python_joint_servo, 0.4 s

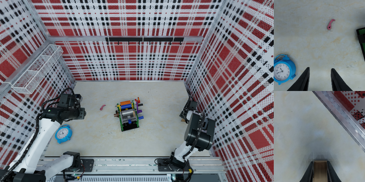R joints -24 96 46 -11 7 12, 329 -475 18, 39 -31 -87, -62 -78 -1, 23. L joints -7 61 63 -62 -4 -6, 258 282 203, 50 -1 -86, -1 -100 1, 38. Camera -124 -71 879, 65 0 -76, 0 -100 0
right.servo_j([-0.424, 1.679, 0.808, -0.189, 0.120, 0.217])
right.gripper.move(0.023)
left.servo_j([-0.124, 1.060, 1.106, -1.079, -0.062, -0.108])
left.gripper.move(0.038)

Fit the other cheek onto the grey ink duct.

right.servo_j([-0.410, 1.622, 0.862, -0.295, 0.120, 0.215])
right.gripper.move(0.000)
